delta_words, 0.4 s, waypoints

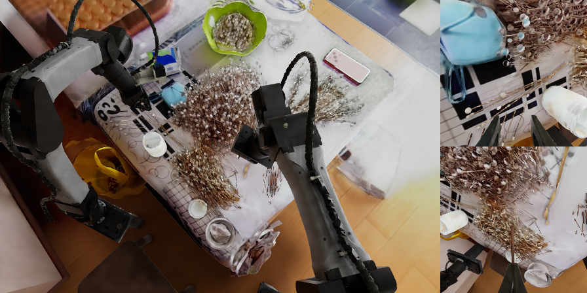R 58 613 208, -30 94 16, 86 34 -38, 1. L -230 697 396, 35 93 -14, 41 -28 -87, 34. Camera 786, 0 94 34, 100 0 0

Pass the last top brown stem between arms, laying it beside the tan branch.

R left 70 away 30 tipaway 3 cw 2 tipleft 9 close 1 L right 45 up 40 near 15 tipnear 6 ccw 7 tipright 8 open 1
